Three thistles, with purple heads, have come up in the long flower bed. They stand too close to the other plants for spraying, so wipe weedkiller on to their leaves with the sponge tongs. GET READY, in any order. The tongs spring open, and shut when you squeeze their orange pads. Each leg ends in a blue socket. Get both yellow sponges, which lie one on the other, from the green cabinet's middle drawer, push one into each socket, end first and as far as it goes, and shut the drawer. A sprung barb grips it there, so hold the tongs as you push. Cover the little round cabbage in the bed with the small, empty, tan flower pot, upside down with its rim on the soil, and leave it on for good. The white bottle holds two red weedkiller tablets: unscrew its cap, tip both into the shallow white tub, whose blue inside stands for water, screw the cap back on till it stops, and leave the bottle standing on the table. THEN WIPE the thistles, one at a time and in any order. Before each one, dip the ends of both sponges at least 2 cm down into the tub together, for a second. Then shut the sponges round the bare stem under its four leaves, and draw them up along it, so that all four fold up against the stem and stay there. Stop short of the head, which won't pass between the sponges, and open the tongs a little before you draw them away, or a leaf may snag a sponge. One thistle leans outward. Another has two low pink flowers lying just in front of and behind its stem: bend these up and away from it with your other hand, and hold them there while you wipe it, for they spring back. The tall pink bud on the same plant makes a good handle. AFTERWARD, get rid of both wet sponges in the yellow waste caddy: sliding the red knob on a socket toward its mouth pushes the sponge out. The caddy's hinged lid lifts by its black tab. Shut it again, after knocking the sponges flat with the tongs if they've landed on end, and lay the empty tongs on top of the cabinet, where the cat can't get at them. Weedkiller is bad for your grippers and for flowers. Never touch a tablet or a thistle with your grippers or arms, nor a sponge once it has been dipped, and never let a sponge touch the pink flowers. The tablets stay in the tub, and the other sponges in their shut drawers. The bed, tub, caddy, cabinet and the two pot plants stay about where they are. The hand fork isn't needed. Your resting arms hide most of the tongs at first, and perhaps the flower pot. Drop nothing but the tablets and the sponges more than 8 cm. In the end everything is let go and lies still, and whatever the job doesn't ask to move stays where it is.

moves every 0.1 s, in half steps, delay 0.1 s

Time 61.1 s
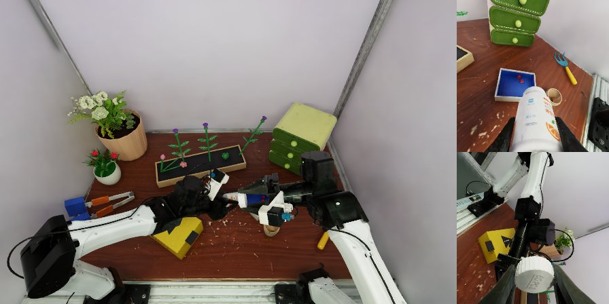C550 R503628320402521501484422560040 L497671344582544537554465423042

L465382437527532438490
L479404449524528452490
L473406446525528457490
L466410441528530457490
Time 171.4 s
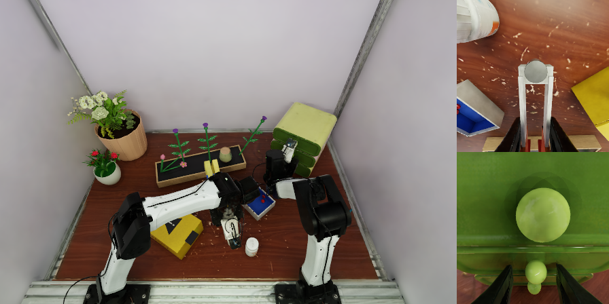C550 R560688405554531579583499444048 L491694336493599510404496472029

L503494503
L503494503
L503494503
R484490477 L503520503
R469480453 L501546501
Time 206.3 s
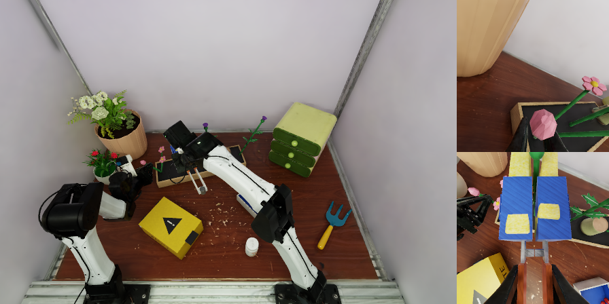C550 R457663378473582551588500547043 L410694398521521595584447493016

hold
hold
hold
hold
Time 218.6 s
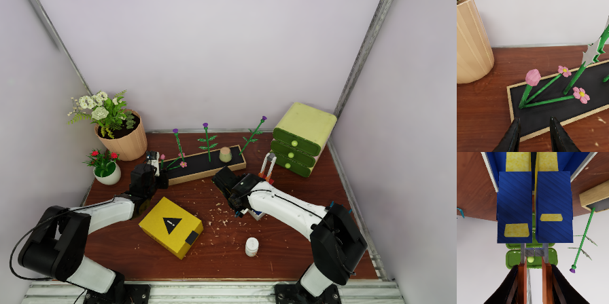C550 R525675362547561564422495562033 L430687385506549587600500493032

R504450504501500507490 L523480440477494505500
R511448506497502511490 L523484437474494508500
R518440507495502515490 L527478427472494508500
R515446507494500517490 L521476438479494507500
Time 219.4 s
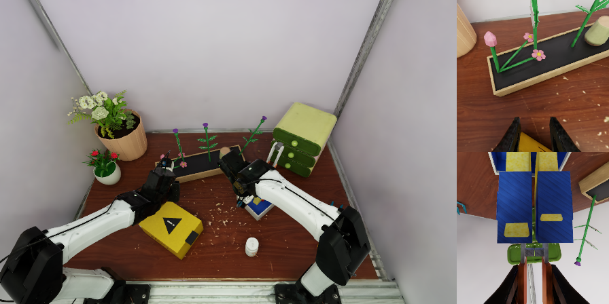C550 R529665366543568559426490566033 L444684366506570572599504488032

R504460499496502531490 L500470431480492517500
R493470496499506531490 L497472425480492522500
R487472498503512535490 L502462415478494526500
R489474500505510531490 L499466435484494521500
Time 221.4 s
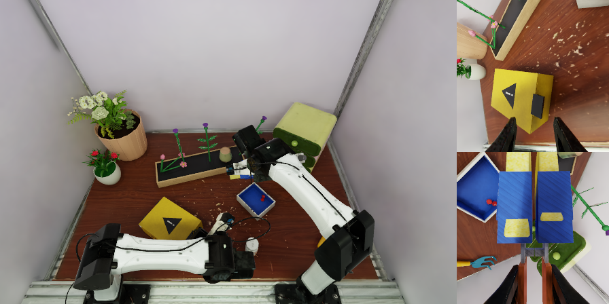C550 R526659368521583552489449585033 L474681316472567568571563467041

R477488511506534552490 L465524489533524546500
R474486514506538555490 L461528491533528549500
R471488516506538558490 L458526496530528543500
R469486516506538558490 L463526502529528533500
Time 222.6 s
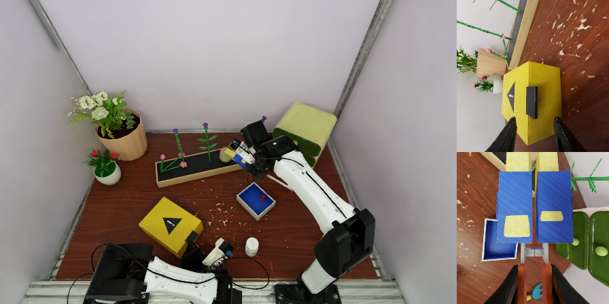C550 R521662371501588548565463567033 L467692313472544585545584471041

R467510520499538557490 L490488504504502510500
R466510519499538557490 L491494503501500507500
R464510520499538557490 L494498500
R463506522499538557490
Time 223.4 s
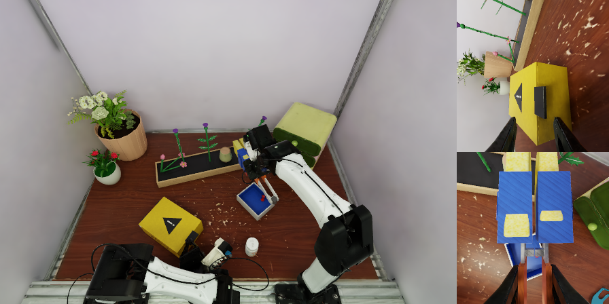C550 R518671374488589545593494535033 L465690314471541586541587472041

R461508523494538558490
R463508525494538558490
R463512525494538558490
R463512525494538558490
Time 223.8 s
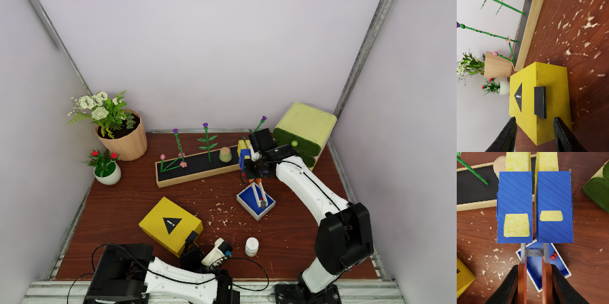C550 R517676375481588544598516512033 L465691314471541586541587472041

R464510523496532554490
R465504525497526549490
R467498523499520542490
R470492523502512534514
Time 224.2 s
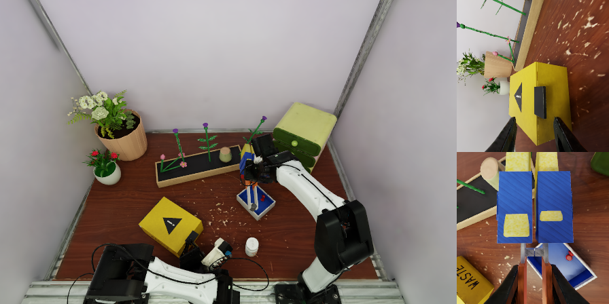C550 R515682375475587543595531493033 L465691314471541586541587472041

R473492521506504527509
R476492518508500523507
R478494515507498519500
R480492517507496519500
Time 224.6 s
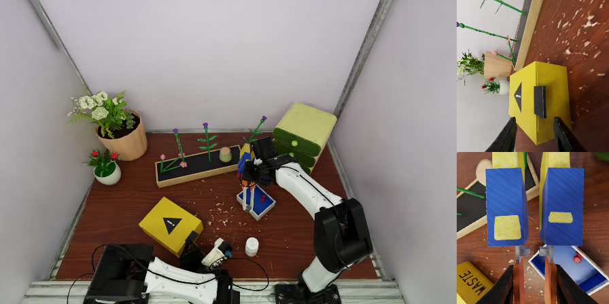C550 R515685376473586543593535489042 L465691314471542586541587472041

R478486518508494517500
R480484517508494517500
R478480515508494517500
R480478514507494516500
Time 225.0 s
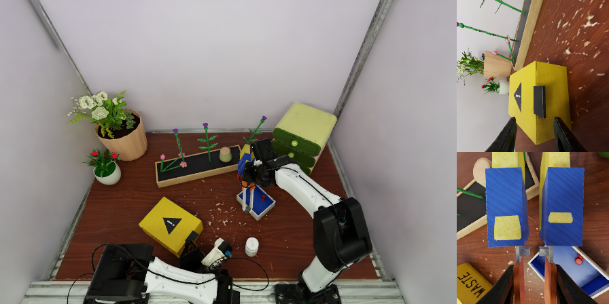C550 R514686376472586544593535489042 L465691314471542586541587472041

R480478514507494516500
R480478514507494516500
R481480512505496514500
R486484508505496511500
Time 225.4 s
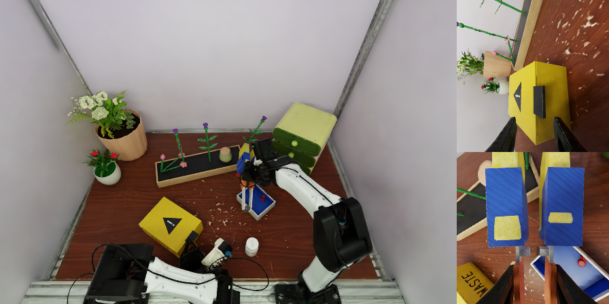C550 R513685377470584544592538490042 L465691314471542586541587472041

R489488505504498507500
R494490503
R499494501
R500496500
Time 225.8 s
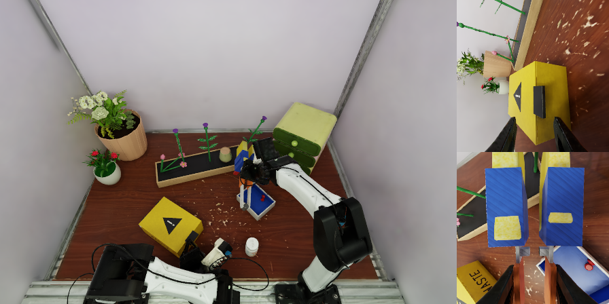C550 R512684378465582545590542492042 L465691314471542586542587472041

R501496499
R501496499
R503496500
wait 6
R501506510494498500500
R500516520490498498500
R496524534487496501500
R492534541486494500500
R495538547486492500500
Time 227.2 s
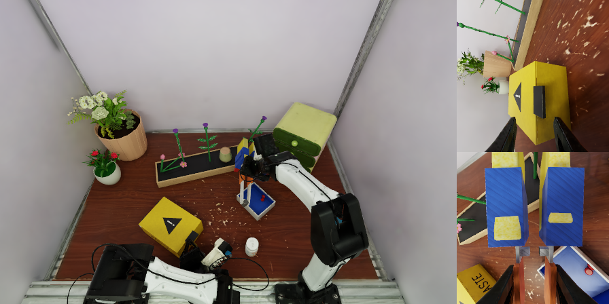C550 R512685383466583544590543490042 L465691314471542586542587472041

R496532554489494500500
R497524555493494498500
R500520552496496498500
R499516540
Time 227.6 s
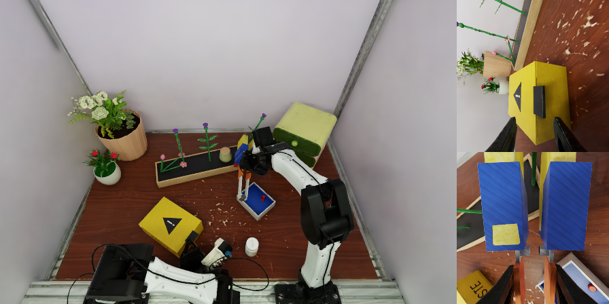C550 R512688391465585539590542489042 L465691314471542586542587472041

R501514530
R502510523
R502508520
R502510517501498499460
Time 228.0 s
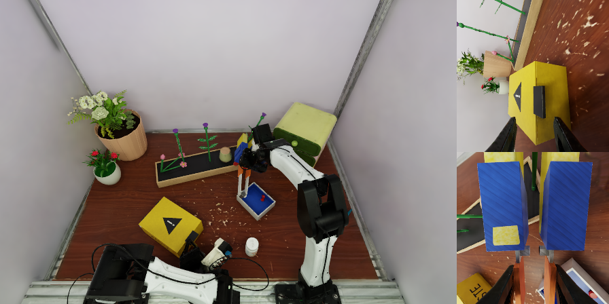C550 R512688393465585538590542489042 L465691314471542586542587472041

R502510517501498499460
R501508518503498500470
R500508517503498500469
R500508514503498500469
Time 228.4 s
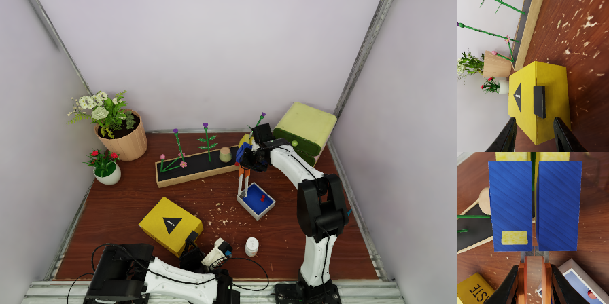C550 R512689393465586538590542489033 L465691314471542586542587472041

R498504513
R500500511
R500496508
R500494508
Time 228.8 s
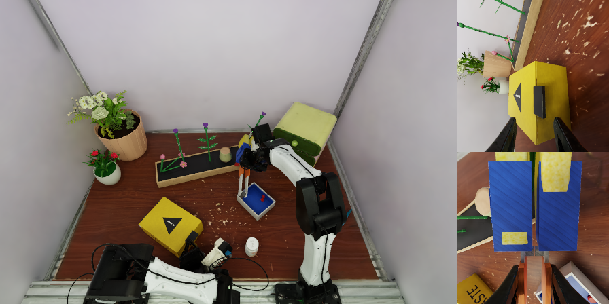C550 R512690394465586537590542490033 L465691314471542586542587472041

R508478509
R515462510
R524450510
R527444511
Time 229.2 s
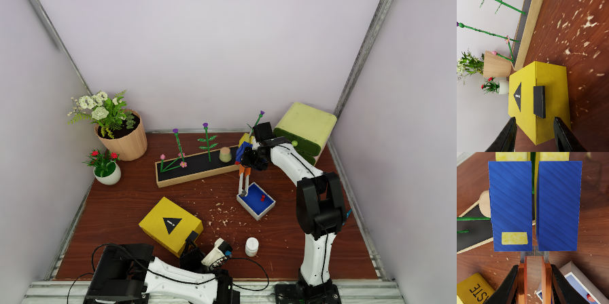C550 R513687395463586537590543490033 L465691314471542586542587472041

R528440509
R531436512
R535434516507502496490
R536432521509502497490
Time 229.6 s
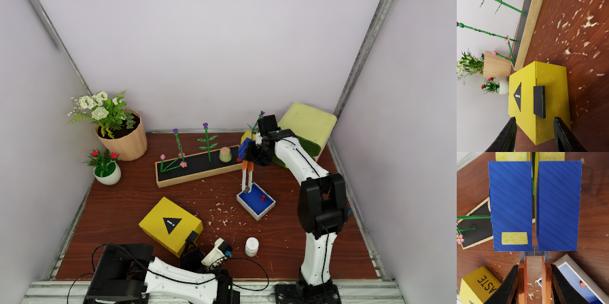C550 R515681394462586534590543490033 L465691314471542586542587472041

R536430521510502496490
R538428522511504497490
R538428522511504497490
R536428523513504496490
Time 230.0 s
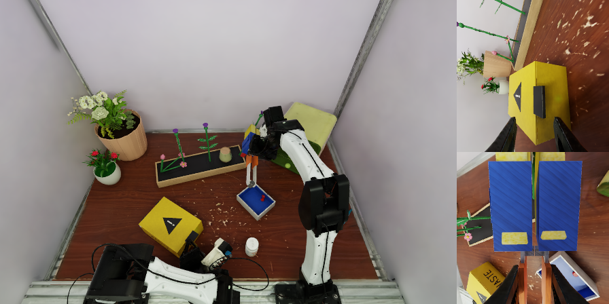C550 R520672396462586534589543490033 L465691314471542586542587472041

R528450518510502496490
R514482500
R504500496
R503504494
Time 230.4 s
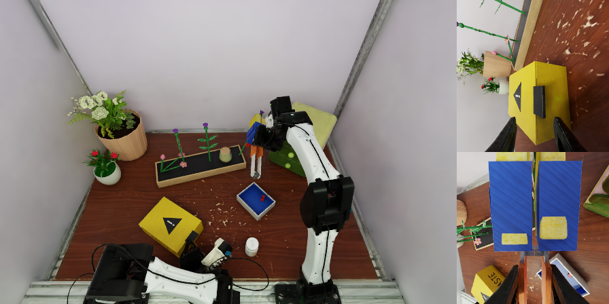C550 R523665399463584539590543491033 L465691314471542586542587472041

R503504494497500497514
R503504494497500497508
R503504494497500497506
R502508493
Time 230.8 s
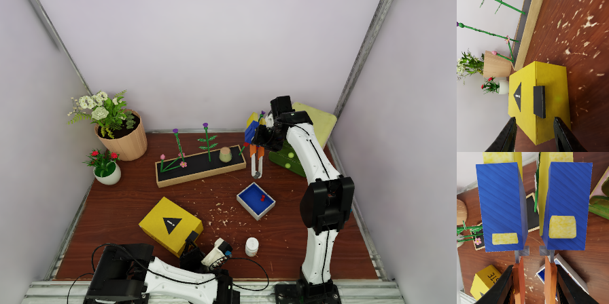C550 R523664399463584540590543491042 L465691314471542586542587472041

R500508492
R500508492
R499506493
R499506493
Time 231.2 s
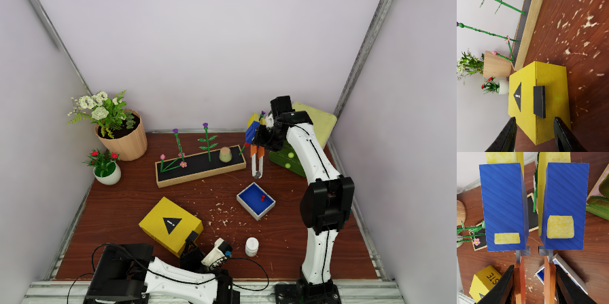C550 R523665399464584540590542491041 L465691314471542586542587472041

R499506493
R496502476
R497500456
R496498443
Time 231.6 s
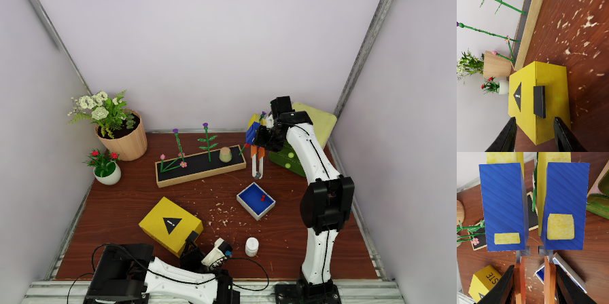C550 R524667397465586537590541490041 L465691314471542586542587472041

R497478442
R494464453508502503500
R494464467508502503500
R492472472507502504500
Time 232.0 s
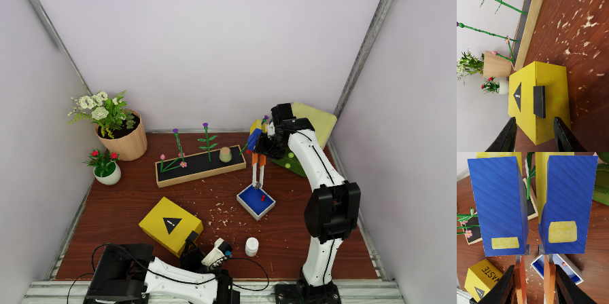C550 R524667390466587537591540490041 L465691314471542586542587472041

R494478473504502504500
R492482469
R491478467
R489478466
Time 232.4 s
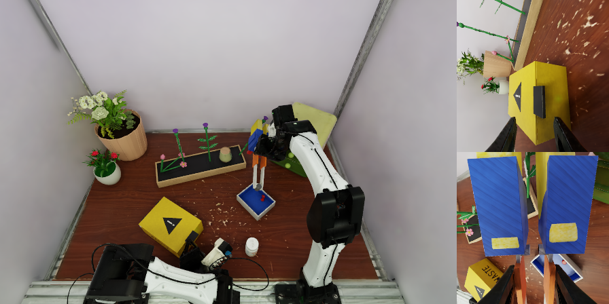C550 R525667388466586537591540489041 L465691314471542586542587472041

R488478464
R487478469
R488480476
R489480480
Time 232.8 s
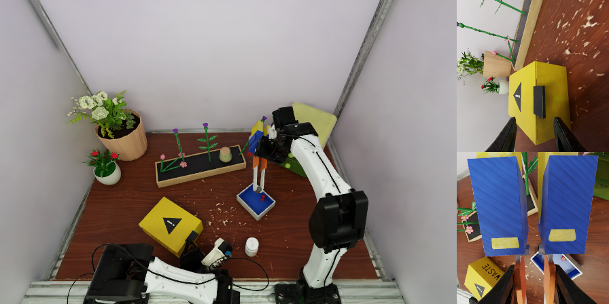C550 R525666386466586538591540489041 L465691314471542586542587472041

R489484480
R489484480
R489484480
R490482484
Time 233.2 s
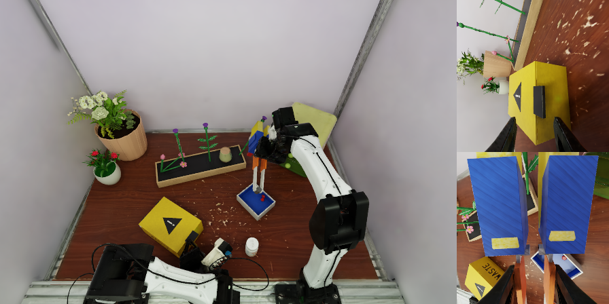C550 R525666385466586538591540489041 L465691314471542586542587472041

R493488490
R496498496
R497504497
R496506498
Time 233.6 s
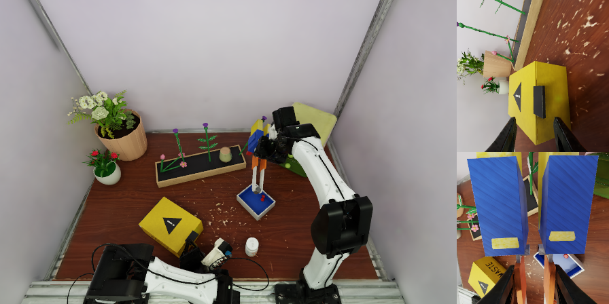C550 R524663384466585540590542489041 L465691314471542586542587472041

R496506498
R497504500
R499504499
R500504500
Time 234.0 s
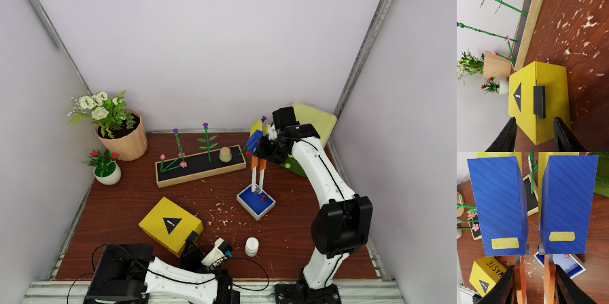C550 R524663384465585539590542490041 L465691314471542586542587472041

R500504500
R500504500
hold
R500504500
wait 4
R503504497500500500460 L492514524
R507504493500500500460 L483528546500498500500
R507502493500500500469 L480530552
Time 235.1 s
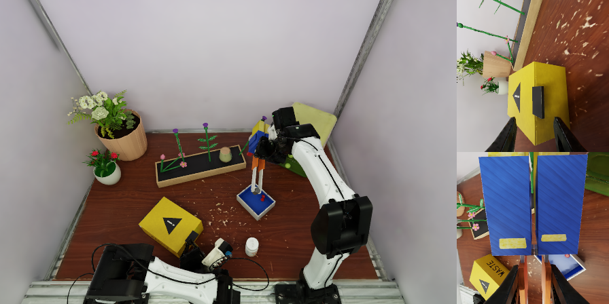C550 R523664383465585538590542489033 L465693315471542586541587472041

R507494496503500500469 L483522549
R507488499506500500469 L499506528503504494500
R507486499 L505496514503506494500
R507486499 L501476510503506494500
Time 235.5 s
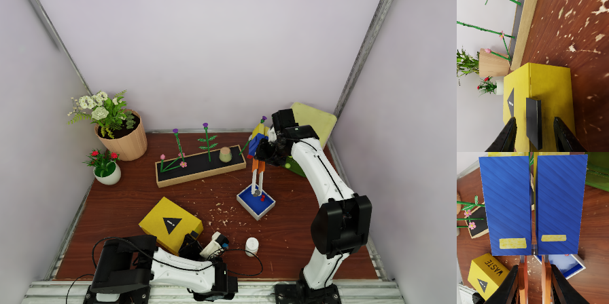C550 R524666382465586537590542488033 L463697320468542585540587471041

R507482502506500500490 L493462513503504494500
R506482500506500500490 L490442512506504494500
R504484502 L488430514504504496500
R501488501 L483414514507508499500
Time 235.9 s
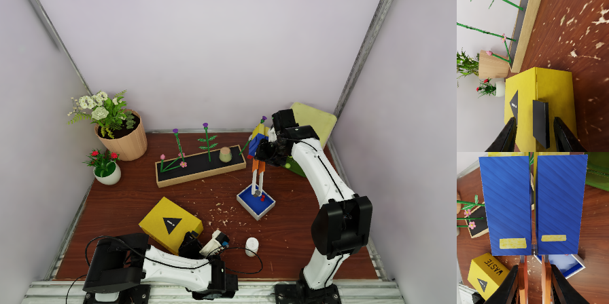C550 R524665382465586538590542489033 L463692321471543585543586471041

R501492501 L483400517507510499500
R501496504 L483408517507510499500
R501498504 L478404521507510499500
L473404523507512499500
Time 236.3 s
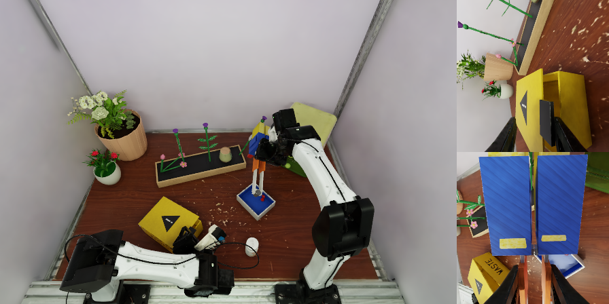C550 R524664382465585538590542490033 L461682322475544586545584470041

L474416522507510499500
R483518488500496494490 L471418525506508497500
R465536472502490487490 L470426526503506497500
R456556459502488482490 L467426526502504496500
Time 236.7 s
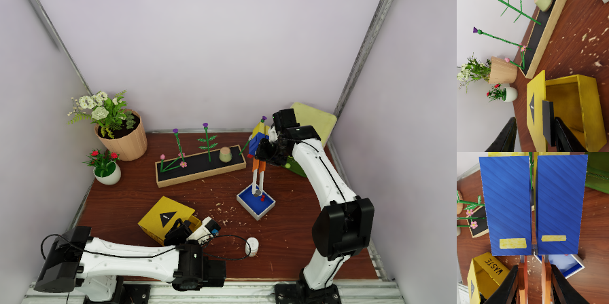C550 R523664381465585538591541491033 L458672324479545587547582468041

R461550462500490483490 L474438522
R461532462505490482490 L471440522497498494500
R460516461509490478490 L468444525492494494500
R450512448511488473490 L460440527488490490500
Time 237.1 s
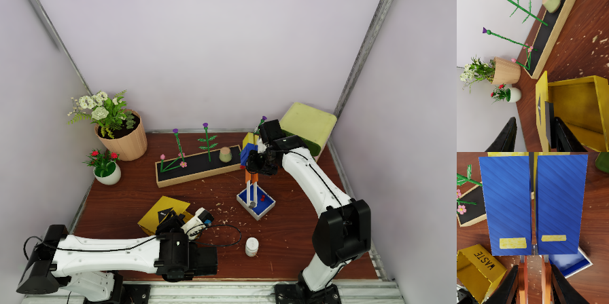C550 R515671374469588535594533499033 L454664327479548585549581467041

R459510457508492479490 L466450519488494490500
R464512457506494478490 L464456518485494490500
R467514457508496476490 L461460520482494490500
R460514447509494472490 L454458524478490485500
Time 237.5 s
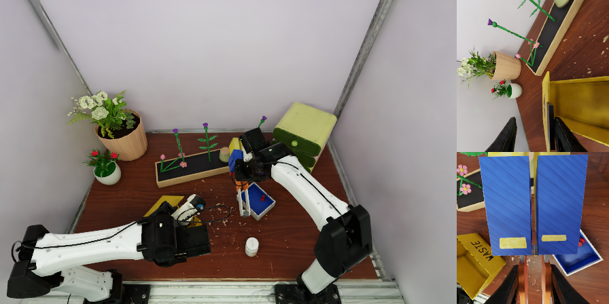C550 R506670367472589536596526510033 L450658331477554581554576464041

R466512453508494476490 L461464518482494487500
R473526457509496478490 L461468518482496487500
R477542461510500476490 L460470519482498487500
R468554455513498473490 L453466526481496483500
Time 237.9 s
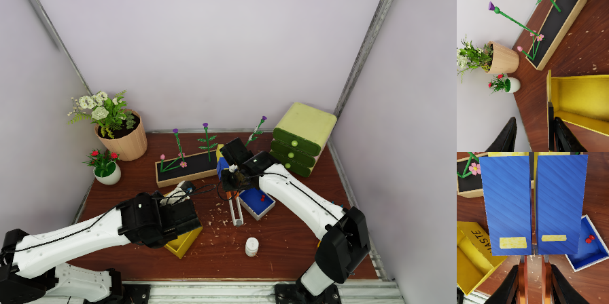C550 R496672358478590538597515520033 L442652335475564572561569460041

R470540468512498480490 L467470518488500484500
R478550480513500485490 L470472518488502484500
R488566487514504486490 L467476520486504486500
R486586480515502483490 L458472529485500484500
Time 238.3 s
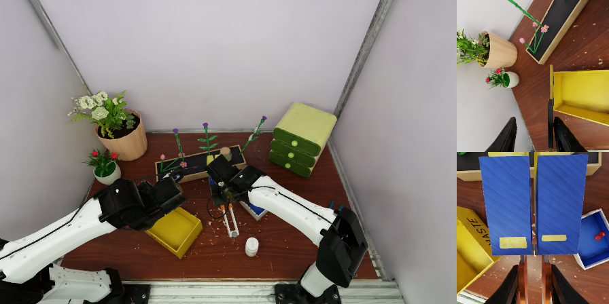C550 R490679351481589541596508527033 L435649339475572565565562457041

R485566481514502486490 L471474522490502484500
R485562493514502492490 L467474526491504481500
R490570504514506492490 L457476536486504480500
R498570504512506492490 L460474533492502480500
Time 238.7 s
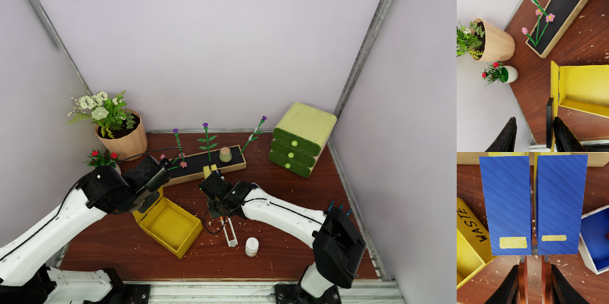C550 R487688347482588544595504531033 L426647344475579556571554455041

R500574503507506490490 L461476537493508479500
R501572507507508493490 L461484543492510480500
R503558509506508494490 L471484539496510482500
R506548506504508493490 L479486539500512483500
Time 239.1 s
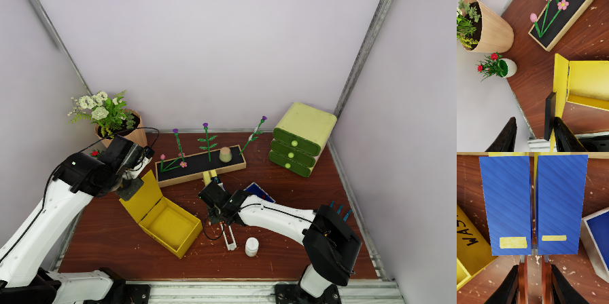C550 R486696346483588545595502531033 L415646349478585548577545455041

R507538504504506493490 L485494539502514484500
R508536503504506493490 L478494546502512482500
R511540500503506492490 L473492550505510482500
R514538500502506490490 L496480531509512486500
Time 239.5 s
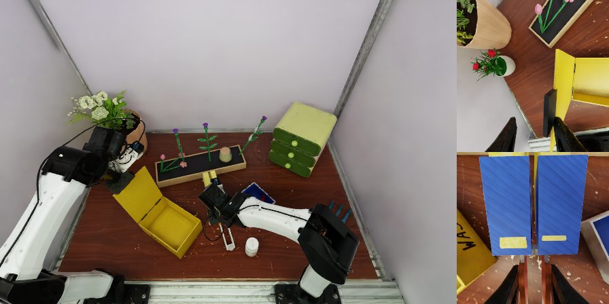C550 R485697347482587546595504531033 L410647351483589543578539451041

R514534500502506490490 L521468510512512489500
R513530499500506489490 L530446494514512492500
R516530499502506487490 L527436485513508493500
R516532499502506487490 L517438483510504493500
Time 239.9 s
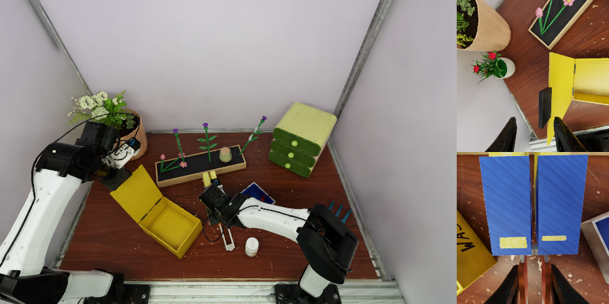C550 R485698347482587546595504531033 L411643351487589544577537449041

R516530499500506489490 L512460489507502493500
R514526497502506490490 L506482497504500496500
R511516497500504494490 L507496502
R504506499 L508494509507500496500
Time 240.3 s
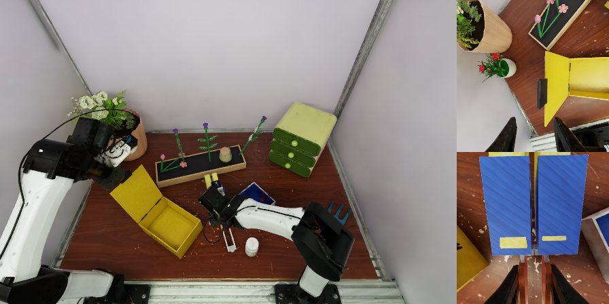C550 R487702347487587547596499529032 L411639349487589544577536448041

L508490512509500495500
R500498500500500500514 L507490513510500496500
R500500500500500500513 L505490511510502496500
R500500500500500500512 L507490510509502495500
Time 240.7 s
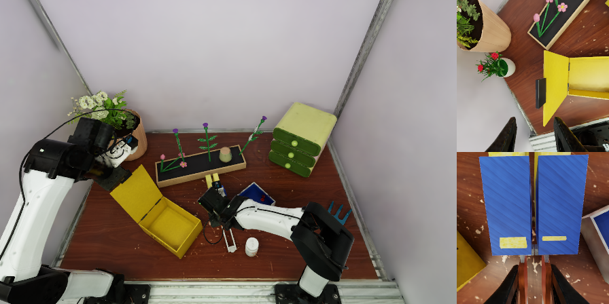C550 R487702347487587547596499528045 L411639349488589545578537449041

L506492506507502496500
L504496502
L501496499
R499500499500500500522
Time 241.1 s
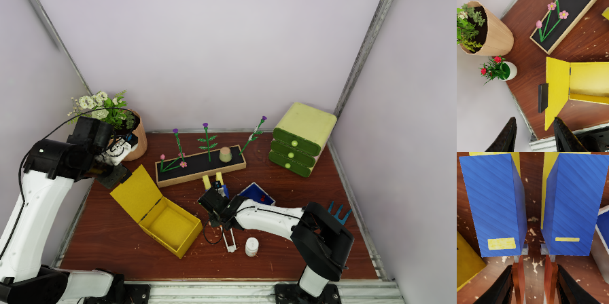C550 R487702347487587547596499528045 L412638351489587548578537450041

R499500499500500500522
R500500500500500500511
hold
hold
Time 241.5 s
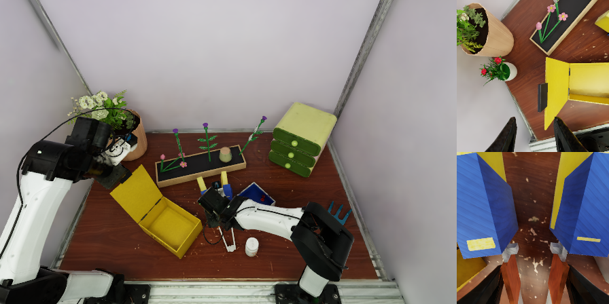C550 R487702347487587547596499528068 L412637350490587548578537450041

hold
R500500500500500500522
R500500500500500500522
R501500499499500499512
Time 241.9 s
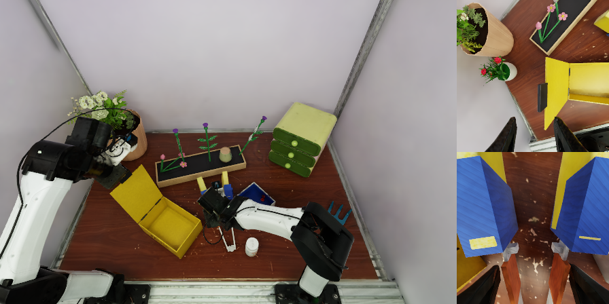C550 R487702347487587548596499528088 L412637350490587548578537450041

R503502497
R503502497
R503502497
R503502497
R503502497
R501490499
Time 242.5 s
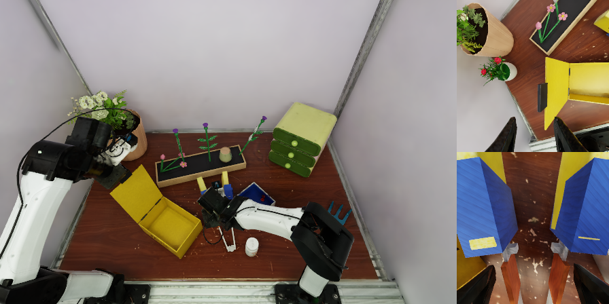C550 R487702347487587548596499528088 L412637350490587548578537450041

R500480500
R497472500
R497468500
R497474500
